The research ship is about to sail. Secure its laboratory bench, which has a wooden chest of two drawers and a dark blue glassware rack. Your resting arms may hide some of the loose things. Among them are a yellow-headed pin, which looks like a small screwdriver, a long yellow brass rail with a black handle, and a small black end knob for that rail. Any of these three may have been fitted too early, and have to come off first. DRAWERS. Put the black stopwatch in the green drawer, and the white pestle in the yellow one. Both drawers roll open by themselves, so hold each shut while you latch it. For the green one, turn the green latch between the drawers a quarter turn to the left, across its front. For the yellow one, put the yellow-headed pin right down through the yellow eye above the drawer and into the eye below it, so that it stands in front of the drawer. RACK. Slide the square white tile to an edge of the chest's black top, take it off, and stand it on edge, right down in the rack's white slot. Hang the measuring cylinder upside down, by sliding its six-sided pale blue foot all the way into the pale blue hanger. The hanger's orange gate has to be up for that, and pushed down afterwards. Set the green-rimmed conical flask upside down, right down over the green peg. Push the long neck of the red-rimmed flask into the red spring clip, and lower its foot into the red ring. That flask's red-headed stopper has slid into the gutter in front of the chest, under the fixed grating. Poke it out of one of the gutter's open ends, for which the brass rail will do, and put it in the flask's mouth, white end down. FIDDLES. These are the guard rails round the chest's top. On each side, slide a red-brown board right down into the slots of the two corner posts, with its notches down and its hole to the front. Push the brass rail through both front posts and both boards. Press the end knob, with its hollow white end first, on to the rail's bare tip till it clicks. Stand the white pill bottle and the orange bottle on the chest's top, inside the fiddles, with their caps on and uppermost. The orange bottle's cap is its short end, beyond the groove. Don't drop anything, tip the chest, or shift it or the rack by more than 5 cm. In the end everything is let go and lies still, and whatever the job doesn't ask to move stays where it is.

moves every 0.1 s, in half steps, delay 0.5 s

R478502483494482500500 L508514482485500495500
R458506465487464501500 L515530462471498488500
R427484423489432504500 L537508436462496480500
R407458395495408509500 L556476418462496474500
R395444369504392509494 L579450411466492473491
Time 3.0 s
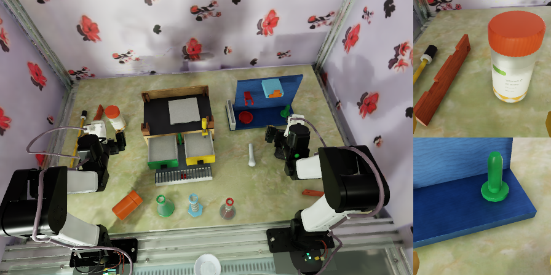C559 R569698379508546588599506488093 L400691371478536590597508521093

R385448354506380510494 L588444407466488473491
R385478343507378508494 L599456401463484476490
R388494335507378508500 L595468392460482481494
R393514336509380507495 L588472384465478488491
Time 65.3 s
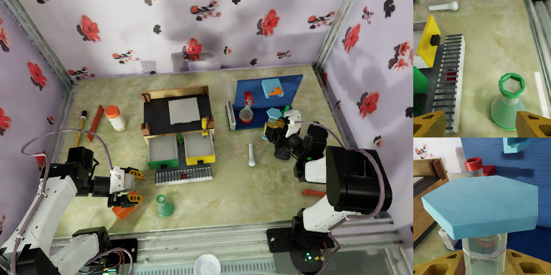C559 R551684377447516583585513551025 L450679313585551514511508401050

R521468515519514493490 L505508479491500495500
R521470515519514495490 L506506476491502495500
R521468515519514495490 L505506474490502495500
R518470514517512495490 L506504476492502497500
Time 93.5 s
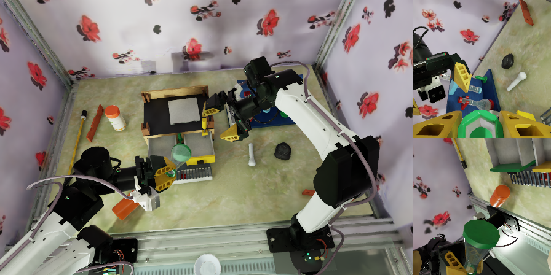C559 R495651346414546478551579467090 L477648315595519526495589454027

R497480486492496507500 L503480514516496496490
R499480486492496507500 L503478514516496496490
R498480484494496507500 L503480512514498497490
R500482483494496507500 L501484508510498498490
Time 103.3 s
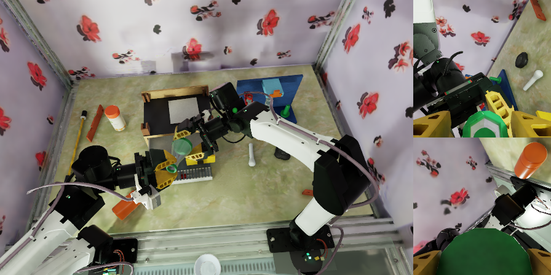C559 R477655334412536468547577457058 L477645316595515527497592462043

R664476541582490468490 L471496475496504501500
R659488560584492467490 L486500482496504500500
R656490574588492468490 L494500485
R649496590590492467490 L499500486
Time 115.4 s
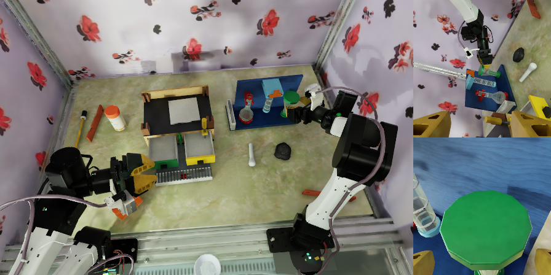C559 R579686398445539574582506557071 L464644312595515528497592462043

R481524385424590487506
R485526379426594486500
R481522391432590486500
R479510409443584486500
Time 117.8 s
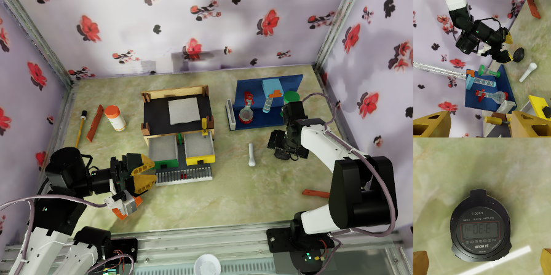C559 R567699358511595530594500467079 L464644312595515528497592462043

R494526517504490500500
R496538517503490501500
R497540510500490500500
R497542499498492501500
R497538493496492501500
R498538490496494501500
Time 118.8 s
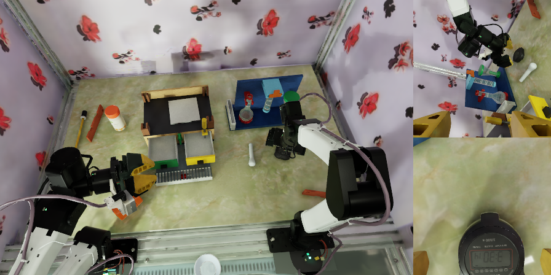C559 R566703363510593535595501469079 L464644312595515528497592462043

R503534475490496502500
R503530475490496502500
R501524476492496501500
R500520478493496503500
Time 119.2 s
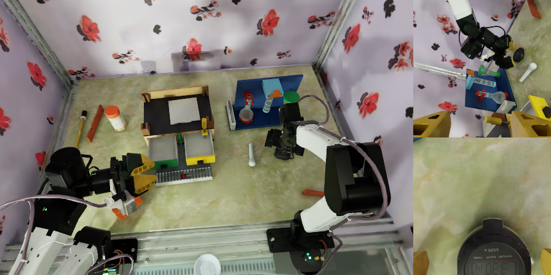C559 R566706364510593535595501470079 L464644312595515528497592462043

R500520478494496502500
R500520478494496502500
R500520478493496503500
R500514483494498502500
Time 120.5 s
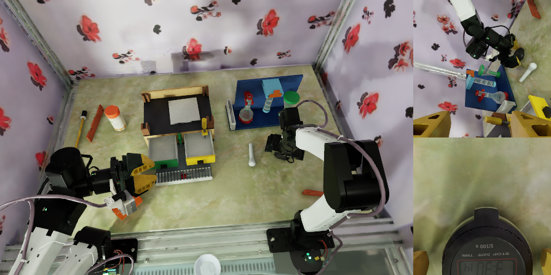C559 R567710361510595531596500471079 L464644312595515528497592462043

R500498500500500500460
R500498500500500500460
R500498500500500500460
hold
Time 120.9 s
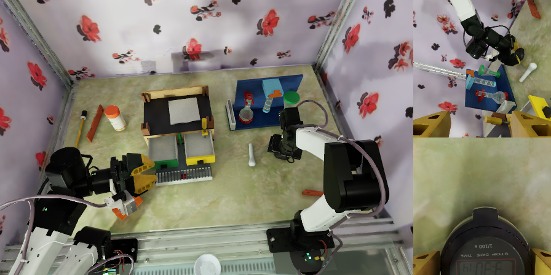C559 R567710361509595531596500471058 L464644312595515528497592462043

hold
hold
hold
R500492489496500500490
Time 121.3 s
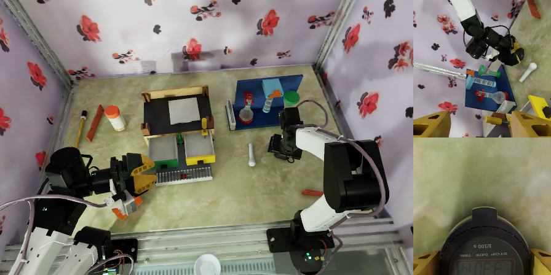C559 R567710361509595531596500471058 L464644312595515528497592462043

R501484480489500500490
R498454473488498498490
R495424470488498498490
R469396471496488500490
R442382473500480500490
R400392464500466500490
R374406457500458500490
R358422457498456501490
R354428463500458500490
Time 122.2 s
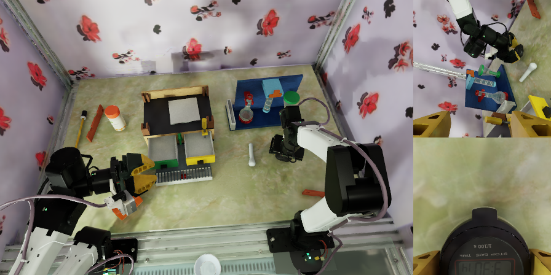C559 R567706358510596525596498472058 L464644312595515528497592462043

R350432473503458501490
R345442481502458499490
R344462486499458496490
R344472490498458494490
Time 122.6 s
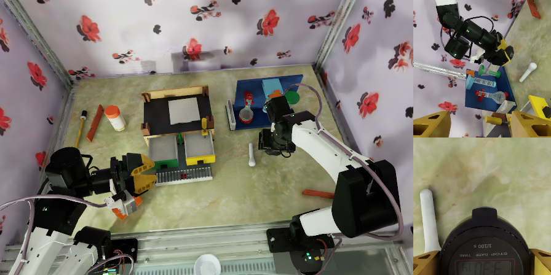C559 R550690355503596529600499493058 L464644312595515528497592462043

R345478494499458496490
R344480497500456496490
R342486497499454496490
R340494498498452494490
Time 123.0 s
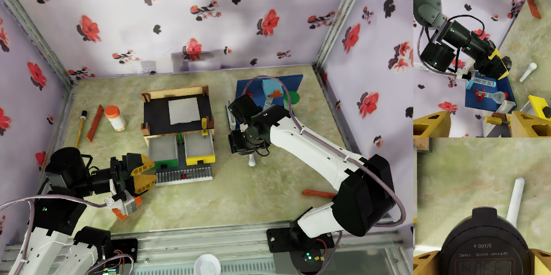C559 R520679350491595530597501526058 L464643312595515528497592462043

R345504500497454493490
R350510501497454493490
R363518506499462496490
R375524510500468500490
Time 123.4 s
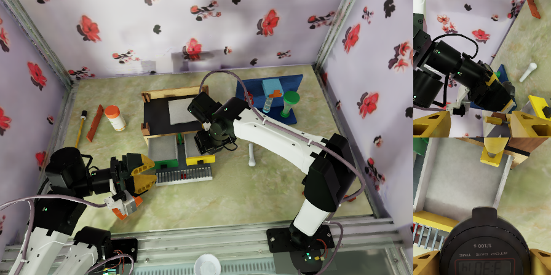C559 R497676351485595528589501545058 L464643312595515528497592462043

R411540509500478500490
R439552504501486502490
R476556492499492496490
R487548488499494496490
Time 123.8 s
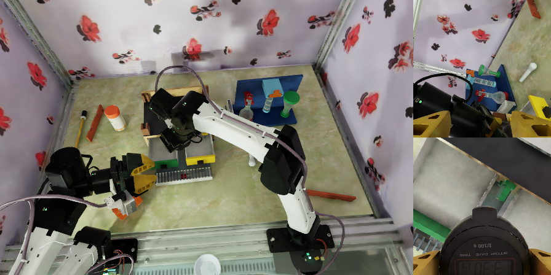C559 R470676354479595525577500564059 L464643312595515528497592462043

R486536491
R482520492
R479506495501496504490
R480508493
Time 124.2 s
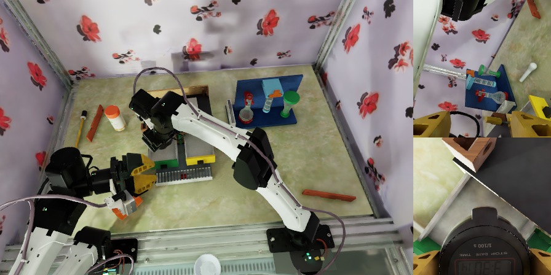C559 R457681357476594523571501571059 L464643312595515528497592462043

R480508493
R480508493
R483508494
R486508497
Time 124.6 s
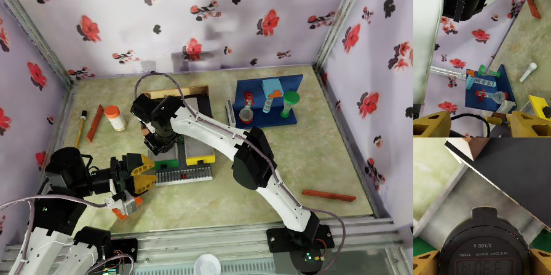C559 R458686356478595522570500571059 L464643312595515528497592462043

R492506501
R497502503
R497496503
R497492503
R499492503
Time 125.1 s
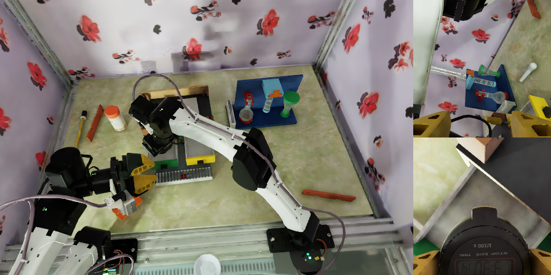C559 R456686355477595521569500573059 L464643312595515528497592462043

R501494502
hold
hold
R498508505503500503490
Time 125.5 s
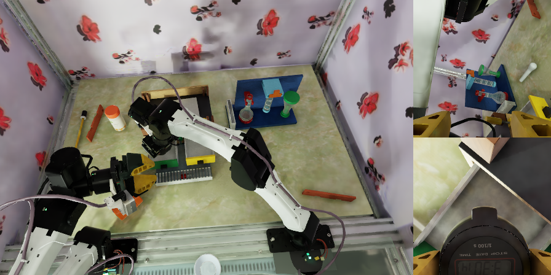C559 R455687355477595521569500573059 L464643312595515528497592462043

R491516510504500505490
R495530509
R500532504
R505532502
R505522502
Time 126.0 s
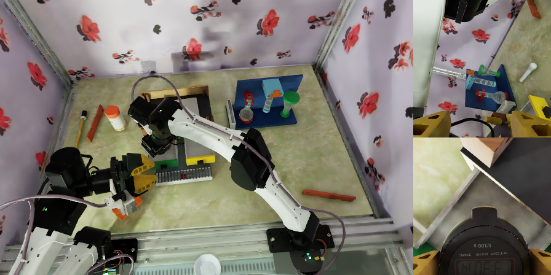C559 R455687355476595522569500573059 L464643312595515528497592462043

R503512503
hold
R506496500501500502490
R511498496
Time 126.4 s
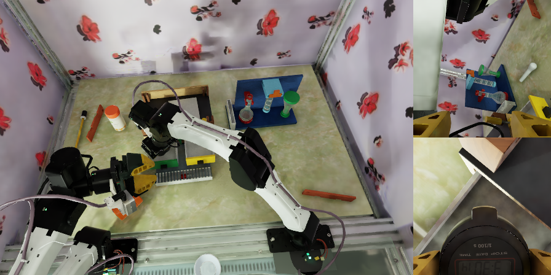C559 R454692356476594522568501573059 L464643312595515528497592462043

R516504492499500496490
R516502492
R518498491
R519498493
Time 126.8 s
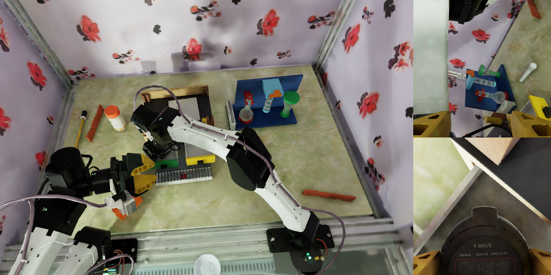C559 R453696356476594522568501573059 L464643312595515528497592462043

R519498493
R519498493
R519498493
R518498491
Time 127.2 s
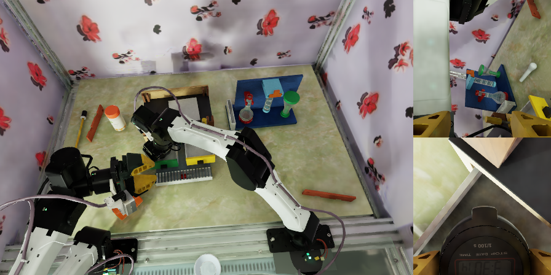C559 R453697356475594522568501573059 L464643312595515528497592462043

R516498492
R516496492
R514496492498500494490
R514496492
R511498496
R509498494
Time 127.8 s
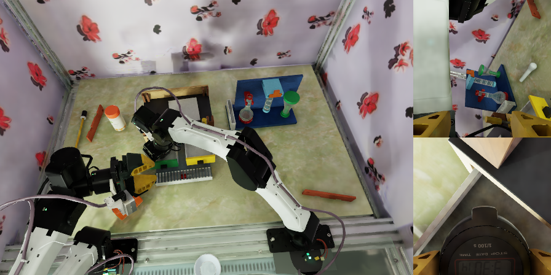C559 R453697356474594523568501573059 L464643312595515528497592462043

R507498495
R505500496
hold
hold
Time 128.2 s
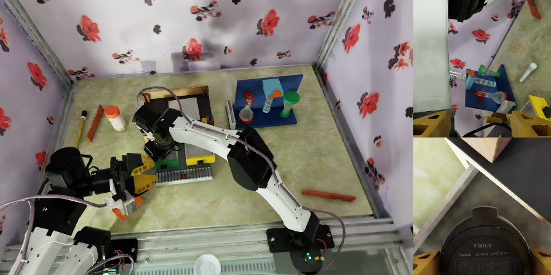C559 R454697356475594523569501573059 L464643312595515528497592462043

hold
hold
R493490516504502505490
R486480531510504509490
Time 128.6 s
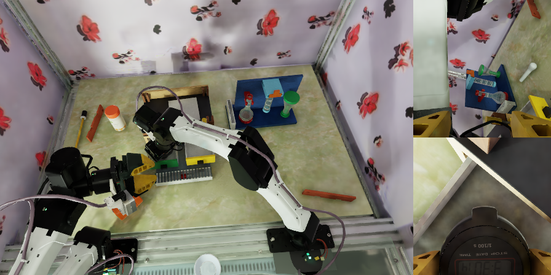C559 R455696356476595522569500573059 L464643312595515528497592462043

R489482526509504507514
R491484521507504506507
R497476508506502504506
R504472500503502501500
R515446488500502500500
R521422481499502498500
R526402485504508505500
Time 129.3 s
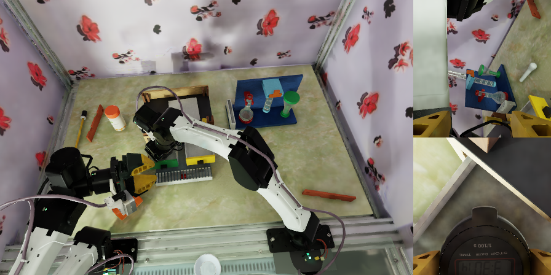C559 R455696356476595522569500573063 L464643312595515528497592462043

R524388495510516513500
R556402510517532521493
R588430521520548522493
R623466529521562520491
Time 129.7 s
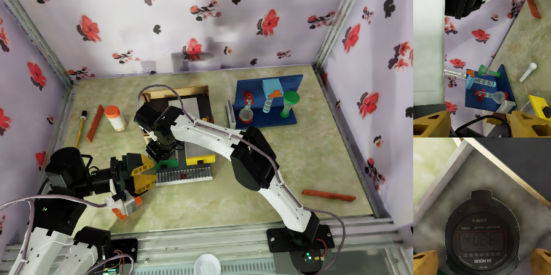C559 R459694354480596520569500572065 L464643312595515528497592462043

R627478549526570522494
R630490558528572523491
R628496559531570524494
R626508558533568524492
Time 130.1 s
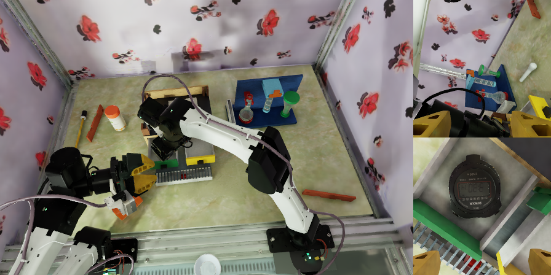C559 R469681348482597519572500569061 L464643312595515528497592462043

R624516559535566523495
R620524560537562522495
R617530562538560521500
R593538569535550518500
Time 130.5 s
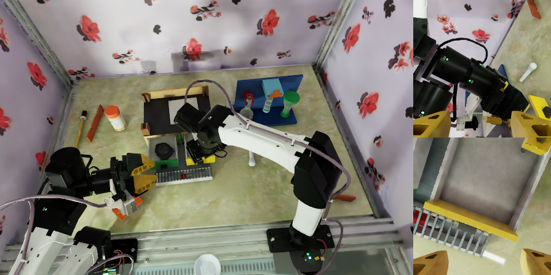C559 R497682345490596525589497546049 L464643312595515528497592462043

R569544576534540515500
R534538575528526511500
R513532566522518506500
R494510562522510506500
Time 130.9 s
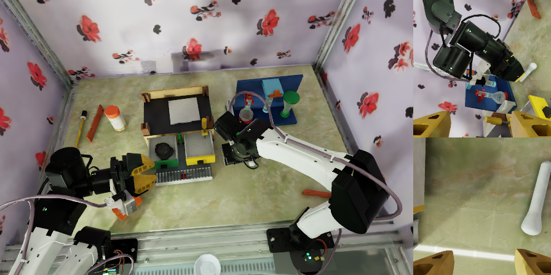C559 R523689344498595532598497518042 L464643312595515528497592462043

R488504556519508505500
R490498551519508505500
R491498549517506504500
R492498546517506504500
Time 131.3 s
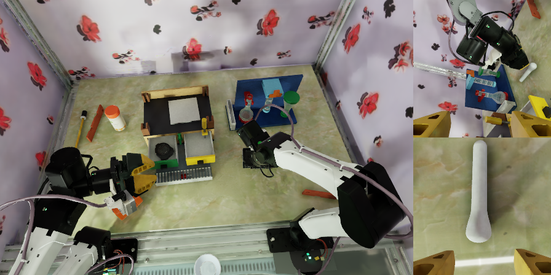C559 R538699346502593535600498500041 L464643312595515528497592462043

R493498543516506502500
R494496539516506502500
R492492533514504503500
R493490526512504504500
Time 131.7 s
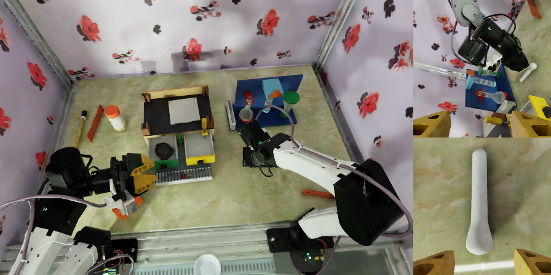C559 R537700348501593537600499499041 L464643312595515528497592462043

R494492517508502503500
R495494510
R496496506
hold
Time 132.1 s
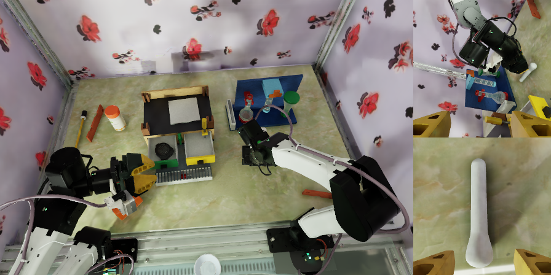C559 R538701350503592540600499497041 L464643312595515528497592462043

hold
hold
hold
hold
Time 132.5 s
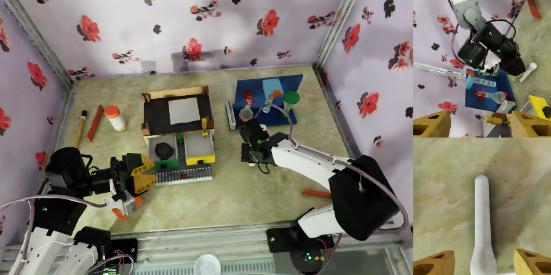C559 R537700353502590543600500496041 L464643312595515528497592462043

hold
hold
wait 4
R501502497
R501502497
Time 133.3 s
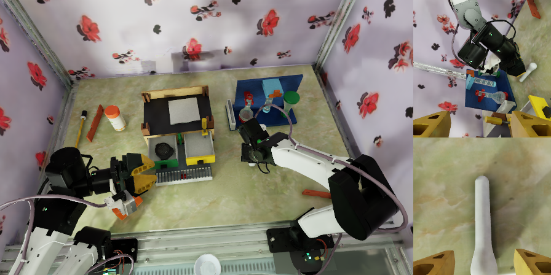C559 R537700353502590544600500496041 L464643312595515528497592462043

R498506505501500502500
R494510513503498503500
R494522522506498504500
R491528527507498506500
R492528523506496504500
R495532515503496503500
R496532506501494502500
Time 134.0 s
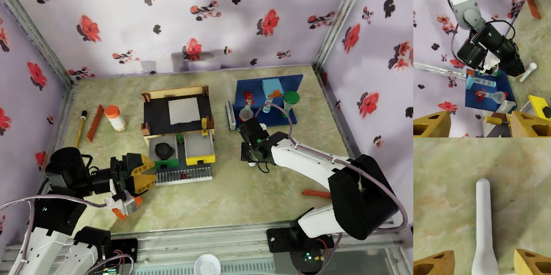C559 R537700354502590544600500496041 L464643312595515528497592462043

R499534503
R499534498498494501500
R499530496498494501500
R501530491496494501500
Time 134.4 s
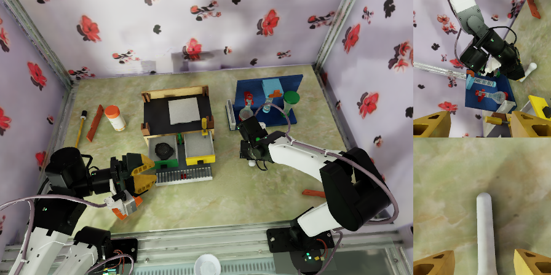C559 R536703358502589546600501494041 L464643312595515528497592462043

R504530488496494500500
R505530485493494498500
R501526487494494500500
R499520487496494500500
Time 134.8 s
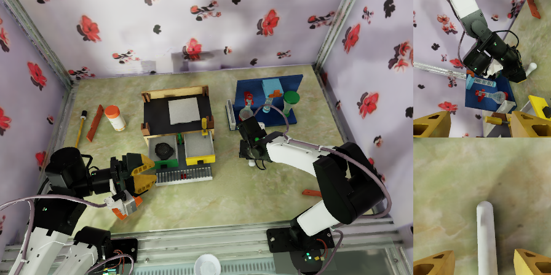C559 R536706360502589546600501493041 L464643312595515528497592462043

R497516488496494501500
R497516488496494501500
R497516488496494501500
R497514488496494501500
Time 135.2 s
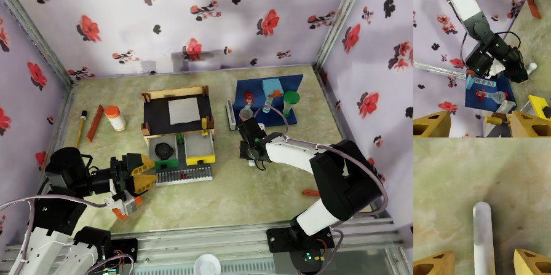C559 R537708360503589545600500493041 L464643312595515528497592462043

R497510493
R497504497
hold
hold
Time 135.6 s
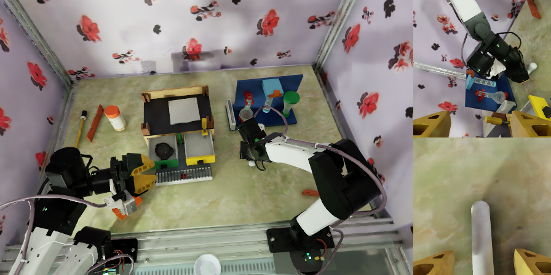C559 R537709359503589545600500494041 L464643312595515528497592462043

hold
hold
R502500499500502500460
R502500499500502500460
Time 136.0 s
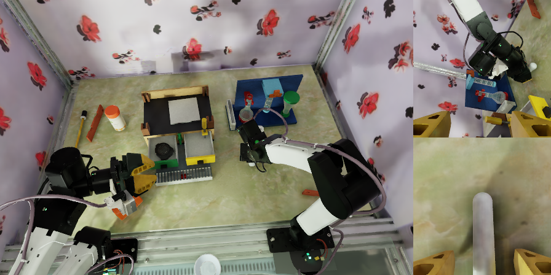C559 R537710358501590543600500496041 L464643312595515528497592462043

R502500499500502500482
R502500499500502500486
R502500499500502500486
R502500499500500500486
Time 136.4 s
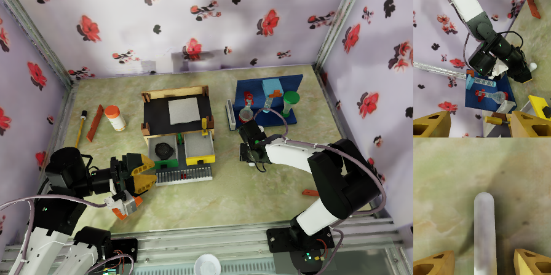C559 R537710358501590543600501496030 L464643312595515528497592462043

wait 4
R507494491497500497490
R511488483491500495490
R512460476489498494490
R512432471488498492490
R497398465491484493490
R475368469497474499490
R437356467501452502490
R408358457501434502490
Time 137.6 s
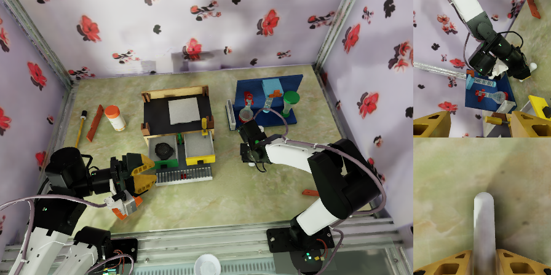C559 R537710358501590543600500496015 L464643312595515528497592462043

R376378463501422502490
R359392474501416504490
R353416491501420504490
R351444505501426502490
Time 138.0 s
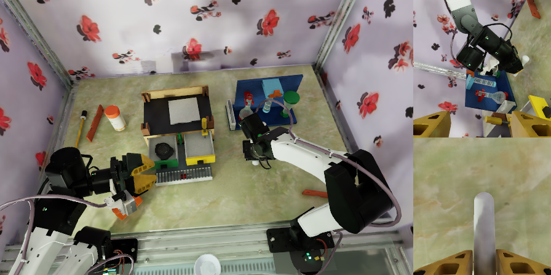C559 R537698354502592540600498501015 L464643312595515528497592462043

R361474514500436500490
R370484519501442502490
R384490526503454503490
R392496532505462507490
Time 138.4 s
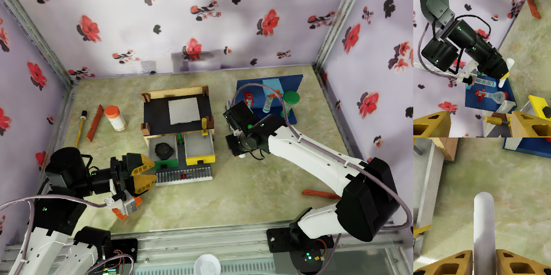C559 R515678353482590540591500541015 L464643312595515528497592462043

R416510522506472509490
R434522517506480509490
R455518507506486509490
R469518497502490506490
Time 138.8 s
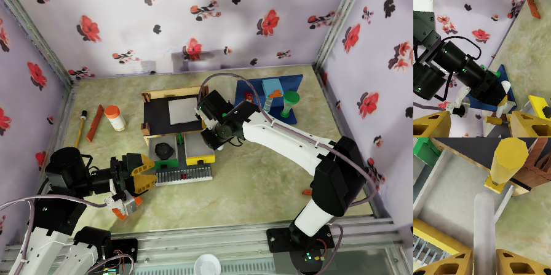C559 R496678357473591533577500564015 L464643312595515528497592462043

R476512492501492504490
R477504492501492504490
R474498495502492506490
R476496494502492506490
